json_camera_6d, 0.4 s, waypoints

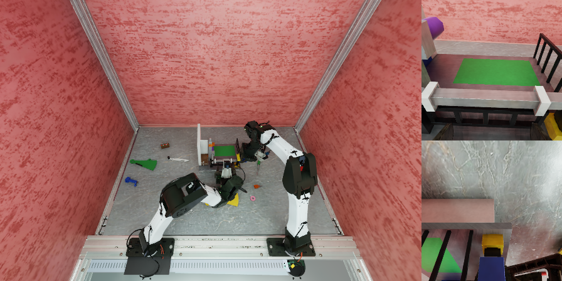R 168 107 934, -34 61 72, 4 77 -64, 18. L 72 143 934, -5 -62 79, 100 -3 5, 67. Camera 892, 1 -64 -77
{"right": {"position": [0.168, 0.107, 0.934], "rotation": [0.941, 0.182, 0.287, 0.044, 0.770, -0.636], "gripper": 0.018}, "left": {"position": [0.072, 0.143, 0.934], "rotation": [0.008, -0.787, -0.617, 0.999, -0.026, 0.047], "gripper": 0.067}}

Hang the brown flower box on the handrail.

{"right": {"position": [0.172, 0.106, 0.930], "rotation": [0.940, 0.184, 0.287, 0.043, 0.770, -0.637], "gripper": 0.029}, "left": {"position": [0.068, 0.153, 0.931], "rotation": [0.007, -0.795, -0.607, 0.998, -0.037, 0.059], "gripper": 0.067}}
